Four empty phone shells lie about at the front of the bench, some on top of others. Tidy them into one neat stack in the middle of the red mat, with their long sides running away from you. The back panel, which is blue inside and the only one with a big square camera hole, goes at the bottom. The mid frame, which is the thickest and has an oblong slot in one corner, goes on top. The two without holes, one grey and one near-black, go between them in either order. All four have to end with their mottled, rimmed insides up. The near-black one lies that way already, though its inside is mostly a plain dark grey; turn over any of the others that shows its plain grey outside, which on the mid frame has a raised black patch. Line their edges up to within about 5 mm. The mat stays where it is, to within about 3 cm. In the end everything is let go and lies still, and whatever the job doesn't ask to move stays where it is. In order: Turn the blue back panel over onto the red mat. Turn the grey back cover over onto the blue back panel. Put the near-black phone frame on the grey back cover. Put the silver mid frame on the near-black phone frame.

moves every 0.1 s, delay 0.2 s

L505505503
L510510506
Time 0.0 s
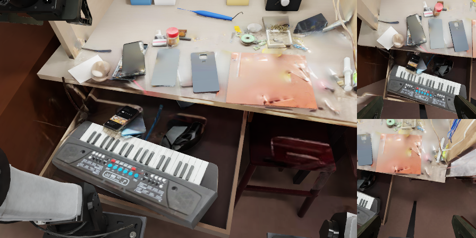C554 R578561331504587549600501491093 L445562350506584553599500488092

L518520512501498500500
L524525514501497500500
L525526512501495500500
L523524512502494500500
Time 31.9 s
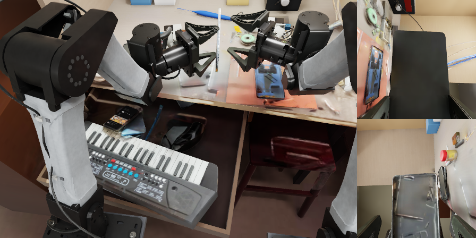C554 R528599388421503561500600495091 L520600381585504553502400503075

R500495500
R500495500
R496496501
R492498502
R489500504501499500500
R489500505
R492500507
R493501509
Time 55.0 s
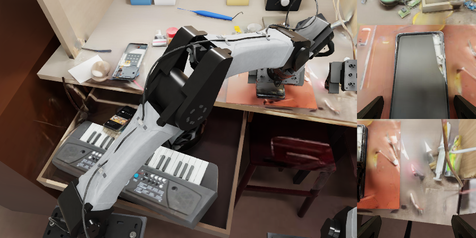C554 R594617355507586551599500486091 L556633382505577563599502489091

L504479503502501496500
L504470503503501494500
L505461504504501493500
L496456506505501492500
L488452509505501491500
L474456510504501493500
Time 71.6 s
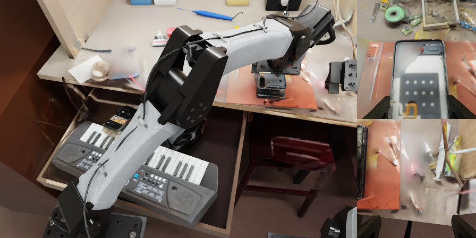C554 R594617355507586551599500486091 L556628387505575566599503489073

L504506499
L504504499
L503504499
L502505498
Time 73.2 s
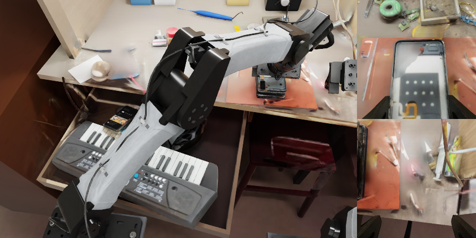C554 R594617355507586551599500486091 L556631386506576565599502488073

L500500500500500499520
L500499500500500500513
hold
L500498500
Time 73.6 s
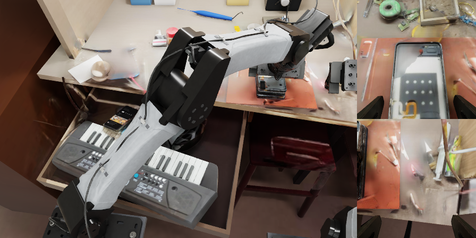C554 R594617355507586551599500486091 L557631386507576565599501488091

L500498500
L500489501501500498500
L501481502502500497500
L501473502503500496500
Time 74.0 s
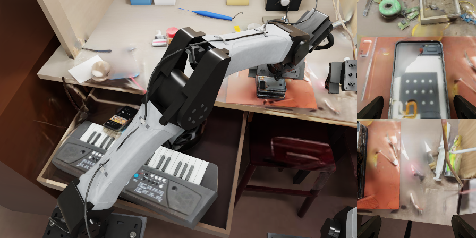C554 R594617355507586551599500486091 L557631386507576565599502488091

L502464502504500494500
L496458501504500494500
L490451499505500493500
L478452497504499493500
L467456495503499495500
L466464494502500497500
L461470497502500498500
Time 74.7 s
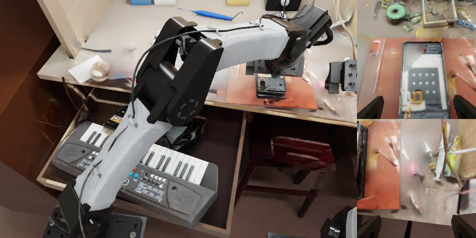C554 R594617355507586551599500486091 L553625383509575566599499488091

L456474498
L453475498501499499500
L454473497
L455472497502500498500
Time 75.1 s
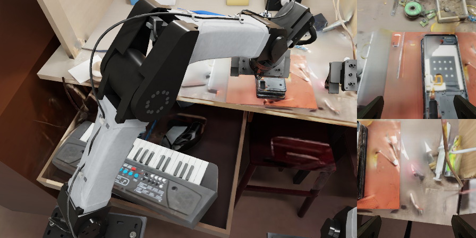C554 R594617355507586551599500486092 L541622379508576565599500488091

L456474495502501499500
L458476496
L462478497502501499500
L467480498
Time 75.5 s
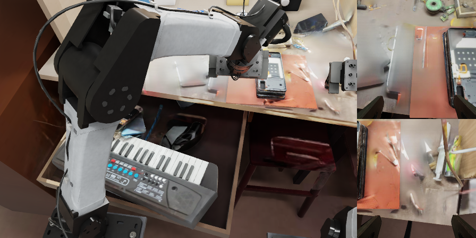C554 R594617355507586551599500486092 L528619375507577564599500489091

L473481499
L478482500502501499500
L481483500
L483484501
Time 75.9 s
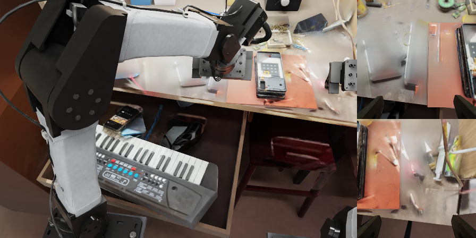C554 R594617355507586551599500486092 L519617373506578563599501489091

L483485501
L484485501
L484485501
L485485502503500498500
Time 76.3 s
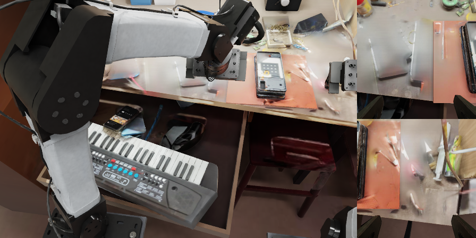C554 R594617355507586551599500486092 L515616371506578562599501488091

L486485503503500498500
L489485504503500498500
L492485504503500498500
L493486504503500498500
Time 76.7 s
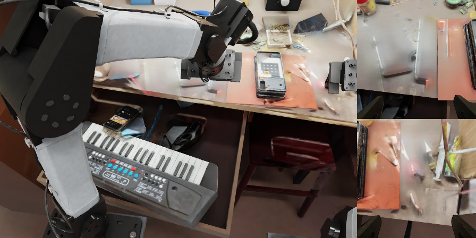C554 R594617355507586551599500486092 L512616371506578562599502488091

L493486504503500498500
L493486504503500498500
L493486504503500498500
L495488504503500498500
L497493502
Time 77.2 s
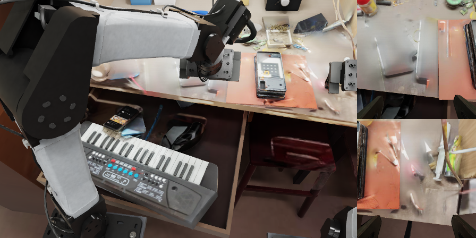C554 R594617355507586551599500486092 L511614371507578562599501488091

hold
hold
hold
hold
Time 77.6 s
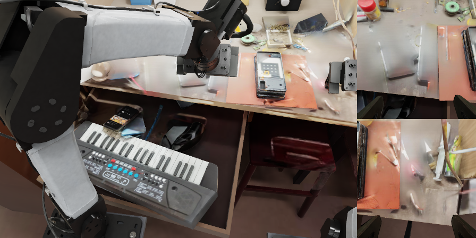C554 R594617355507586551599500486092 L511612372508576564599500488091

hold
hold
hold
hold
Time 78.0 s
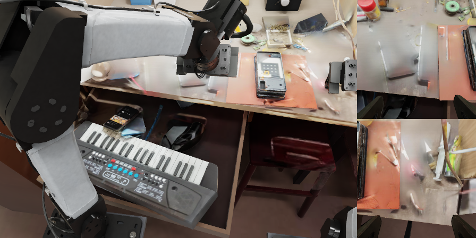C554 R594617355507586551599500486092 L510612372508576564599500488091

hold
hold
hold
hold
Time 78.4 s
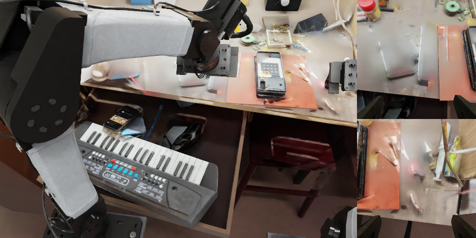C554 R594617355507586551599500486092 L510612372508576564599500488091

hold
hold
hold
hold
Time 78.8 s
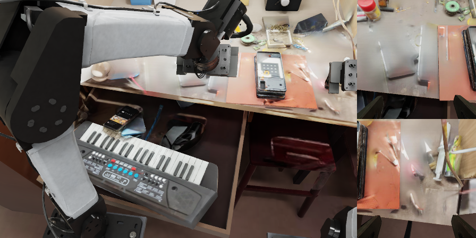C554 R594617355507586551599500486092 L510612372508576564599500488091

done
